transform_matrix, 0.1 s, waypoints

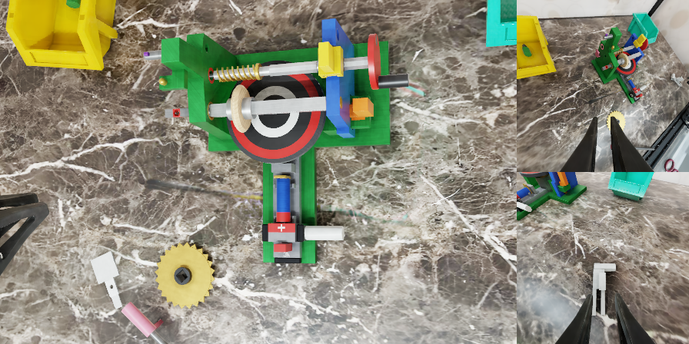R 175 -367 59, 68 37 -63, 48 -88 0, 31. L 295 216 202, 50 -51 -71, -47 -84 27, 18. Camera 299 -189 692, 7 32 -95, 3 -95 -32
right matrix: 0.549 0.480 0.685 0.175 0.303 -0.877 0.372 -0.367 0.779 0.004 -0.627 0.059; gripper: 0.031
left matrix: 0.732 -0.467 0.496 0.295 -0.194 -0.841 -0.506 0.216 0.653 0.274 -0.706 0.202; gripper: 0.018

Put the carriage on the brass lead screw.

right matrix: 0.555 0.482 0.678 0.175 0.305 -0.876 0.373 -0.366 0.774 -0.001 -0.633 0.061
left matrix: 0.735 -0.466 0.493 0.294 -0.192 -0.839 -0.508 0.216 0.651 0.279 -0.706 0.202
